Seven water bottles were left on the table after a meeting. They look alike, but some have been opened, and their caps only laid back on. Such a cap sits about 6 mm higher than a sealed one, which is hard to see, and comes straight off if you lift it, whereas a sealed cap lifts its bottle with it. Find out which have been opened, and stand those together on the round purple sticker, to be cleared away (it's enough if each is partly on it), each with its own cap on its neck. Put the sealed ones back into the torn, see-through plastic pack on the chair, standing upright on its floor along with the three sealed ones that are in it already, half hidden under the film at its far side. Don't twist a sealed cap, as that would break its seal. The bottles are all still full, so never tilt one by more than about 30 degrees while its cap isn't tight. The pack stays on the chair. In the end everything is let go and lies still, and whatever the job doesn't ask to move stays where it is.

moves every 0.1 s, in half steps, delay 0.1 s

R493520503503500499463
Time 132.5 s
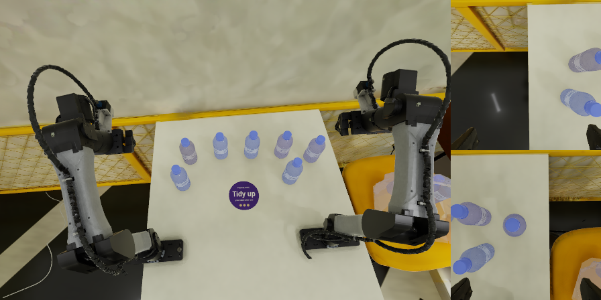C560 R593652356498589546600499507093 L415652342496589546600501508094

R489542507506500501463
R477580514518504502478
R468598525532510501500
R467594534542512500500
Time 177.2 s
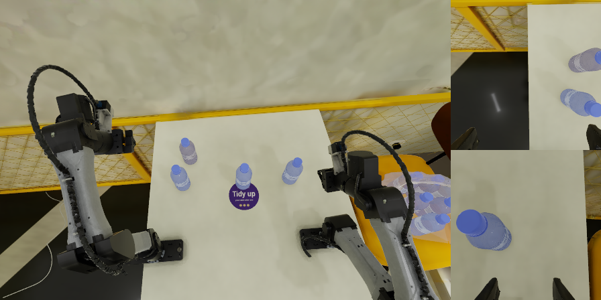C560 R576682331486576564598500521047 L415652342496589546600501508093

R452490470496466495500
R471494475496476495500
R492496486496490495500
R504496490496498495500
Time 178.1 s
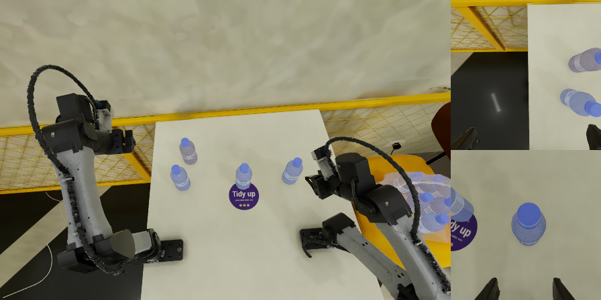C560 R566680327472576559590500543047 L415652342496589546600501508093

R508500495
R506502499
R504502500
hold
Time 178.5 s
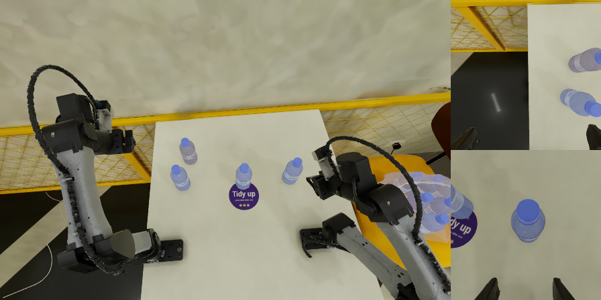C560 R567680326473577558591500542047 L415652342496589546600501508093

hold
hold
R495512511500500500535
R492526521502500501534
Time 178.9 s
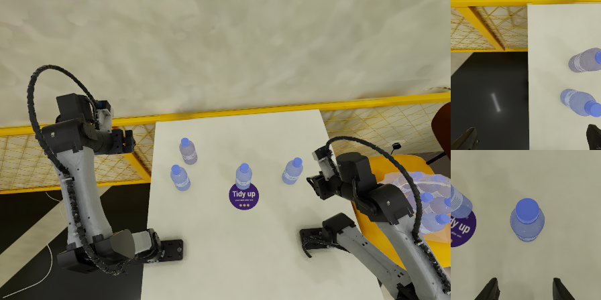C560 R567680326473577558590499543055 L415652342496589546600501508093

R482554541502500501519
R474580557
R466592570
R461586582507500504500
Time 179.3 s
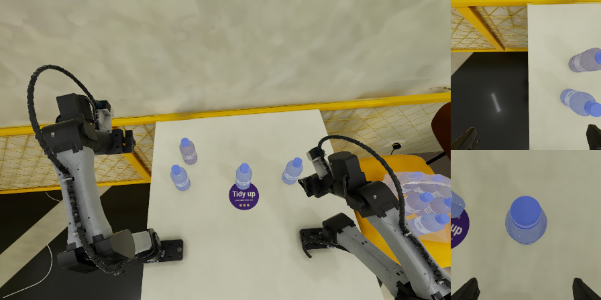C560 R565690330475580555591499542080 L415652342496589546600501508093

R461568582513500506500
R462554580516500508500
R469534565518500509500
R473520551516500508500
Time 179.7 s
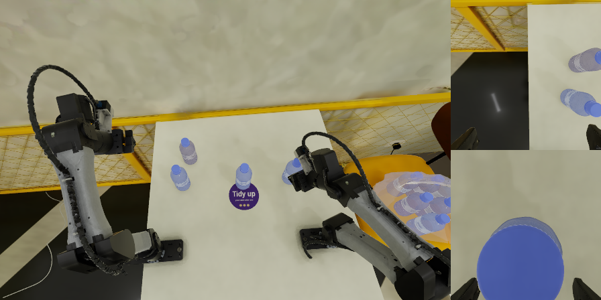C560 R561704340476582552591499542081 L415652342496589546600501508093

R482506533515500507500
R486498522513500506500
R491500511508500505500
R495506504
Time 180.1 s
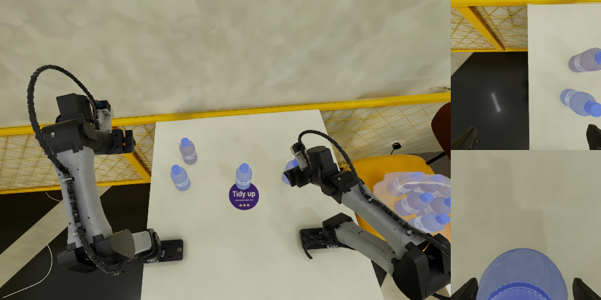C560 R559705345475579556591499542081 L415652342496589546600501508093

R497508498
R498510496
R498508496
hold
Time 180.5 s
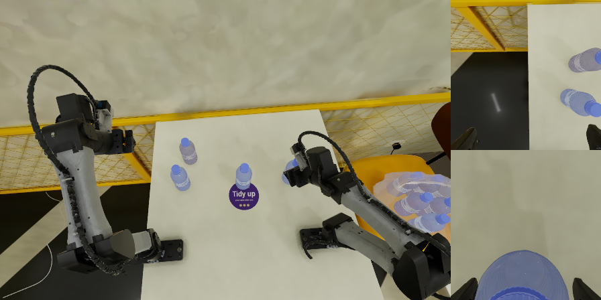C560 R559706345475578557591499542081 L415652342496589546600501508093

R497498501
R497496501
hold
hold
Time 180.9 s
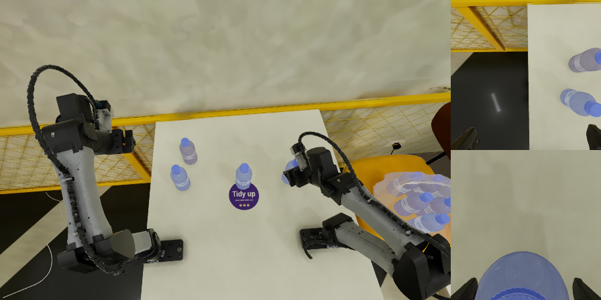C560 R559706345474577558591499542081 L415652342496589546600501508093

hold
R500500500498500499494
R500500500498500499494
R500500500498500499488
R500500500498500499488
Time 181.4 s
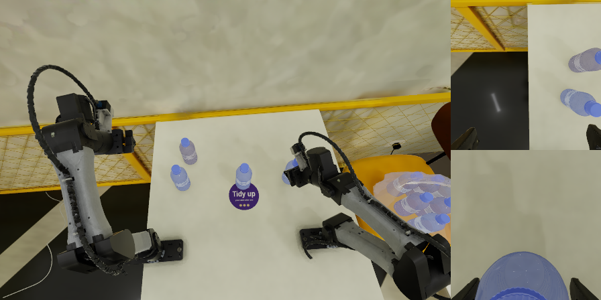C560 R559706345474577558591499542074 L415652342496589546600501508093

R500498500498500499488
R500498500498500499488
R498478499500500500488
R500458500500500500488
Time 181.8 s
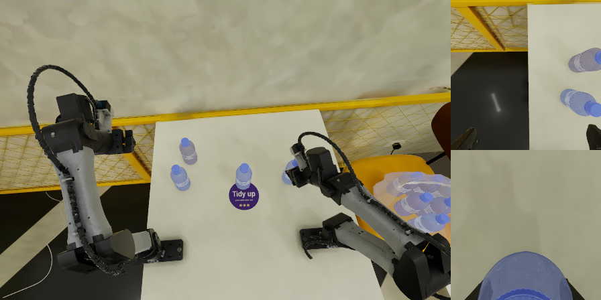C560 R559706345474578557591499542059 L415652342496589546600501508093

R483430489500492500494
R463404484505482503494
R421392465510462506494
R393396445512448507504
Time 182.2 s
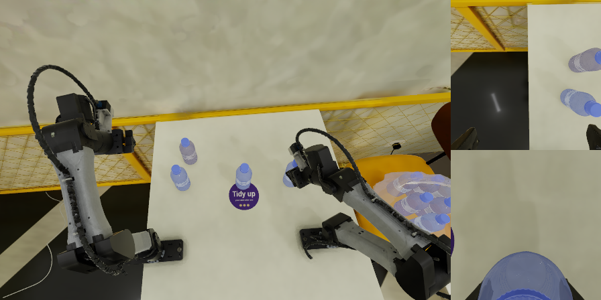C560 R556700341473581552588499548058 L415652342496589546600501508093

R375432429509438508500
R372462425507438507500
R382492440506448506500
R388502456506458509500
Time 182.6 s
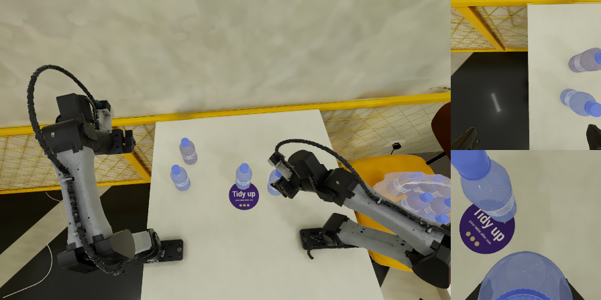C560 R538695328457582538565499576058 L415652342496589546600501508093

R406504481511472516500
R418506499512482522500
R441508508512490522500
R455510512512494519500
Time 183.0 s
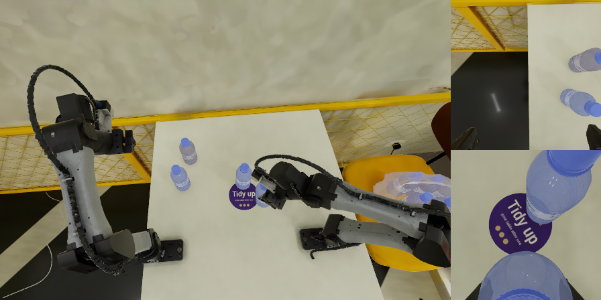C560 R527701321453584529551499586058 L415652342496589546600501508093

R463502514512498519500
R464496516512498519500
R468492518511500521500
R472496515508500517500
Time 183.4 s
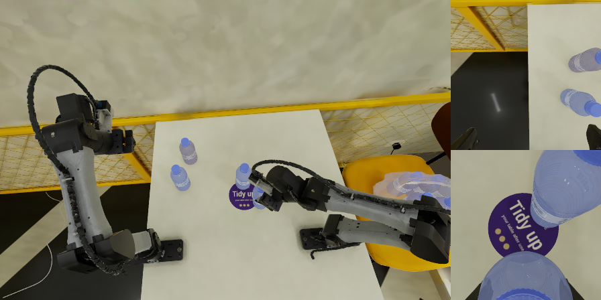C560 R525706321451582529550499587058 L415652342496589546600501508093

R478496512508500514500
R484494511505500510500
R488494509505500508500
R489494507505500508500
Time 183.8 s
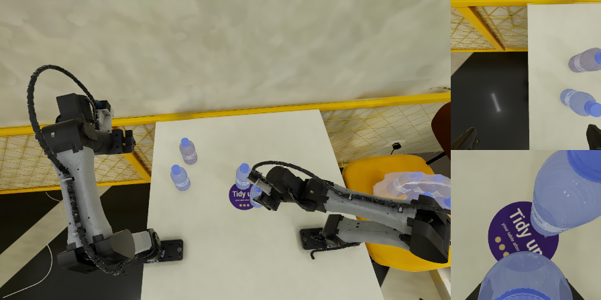C560 R523706322448580531550499587058 L415652342496589546600501508093

R490494505505500508500
R489494507505500508500
R491494506503500507500
R492494505
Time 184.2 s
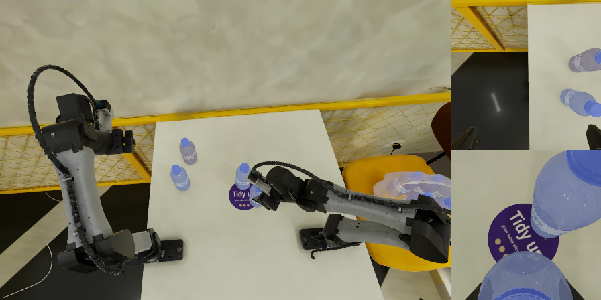C560 R523706322447579531550499587058 L415652342496589546600501508093

R493494503
R494494501
R496494502
R496494502
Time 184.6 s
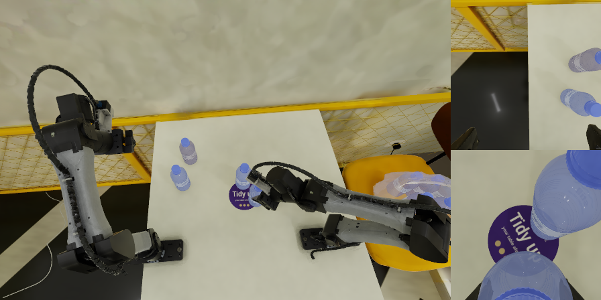C560 R523706322447579532550499587058 L415652342496589546600501508093

R498494503
R496494502
R496496502
R497496501
R497496501
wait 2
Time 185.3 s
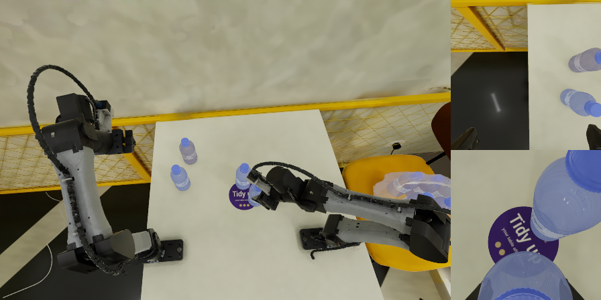C560 R522706322446578532550499587058 L415652342496589546600501508093

R500498500500500500520
R499496502500500500520
R514482492500500500514
R533472481
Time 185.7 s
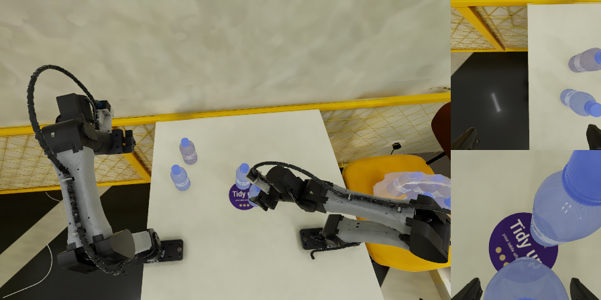C560 R521704323444576533550499587076 L415652342496589546600501508093

R545448474498500496500
R550436472495500492500
R522436490493500489500
R493444507491500485500
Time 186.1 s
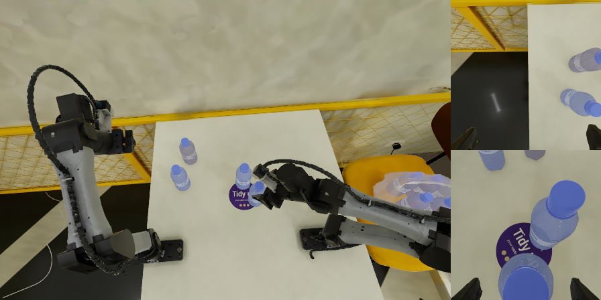C560 R523691322438569537550499587077 L415652342496589546600501508093

R448454534492500486500
R420466554492502486500
R399478567495502490500
R388480578498502496500
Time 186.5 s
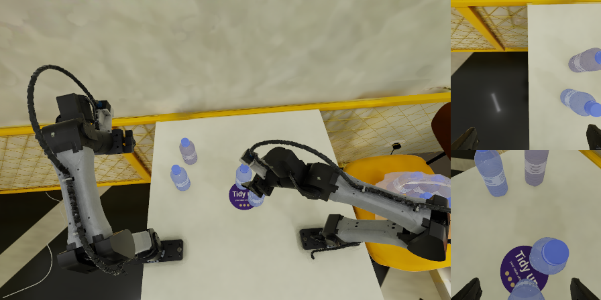C560 R511679329439570536550499587077 L415652342496589546600501508093

R381486589502504501500
R377498595502504504500
R376516597502504504500
R379526596503504502500
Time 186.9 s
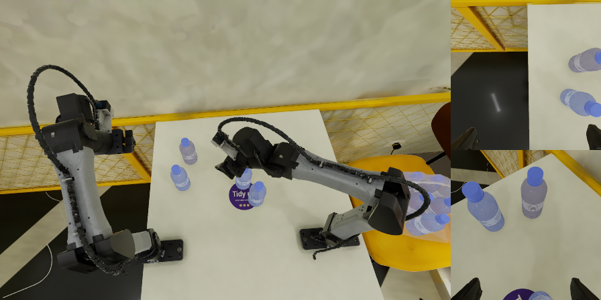C560 R490676343437568538551499586077 L415652342496589546600501508093

R392532586
R407532577500504500500
R439530556
R462530542
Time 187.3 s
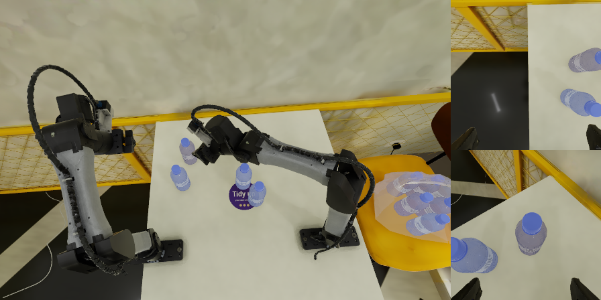C560 R470678357435564541552499585077 L415652342496589546600501508093

R485528524497502493500
R499528513495502492500
R506530506495502490500
R508532505495502490500
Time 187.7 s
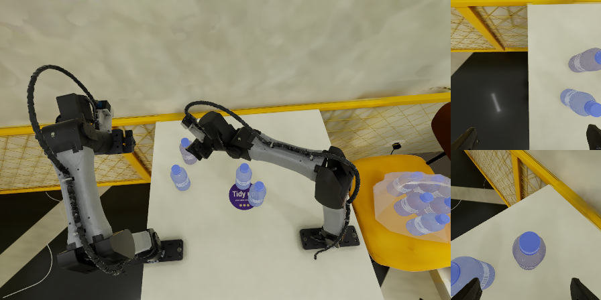C560 R466678360434562542553499585077 L415652342496589546600501508093

R508532505495502490500
R508534505495502490500
R510532504495502490500
R509526501495500492500
